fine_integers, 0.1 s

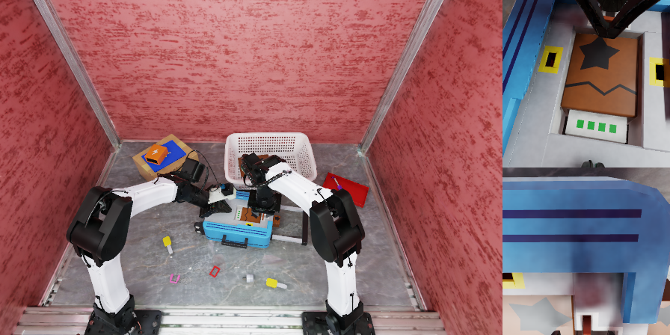R 320 -93 97, 2 1 -100, -15 -99 -1, 22. L 334 29 94, 0 -76 -65, -100 1 -1, 0. Camera -135 -45 882, 64 -1 -77, 1 -100 1
31955,-9294,9691,-31224,2394,-242,2221,33420,2903,9356,17000,-17188,7991,0

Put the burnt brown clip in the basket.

31782,-9469,9312,-31339,2430,-11,2170,32560,3874,6910,17654,-17011,6942,0
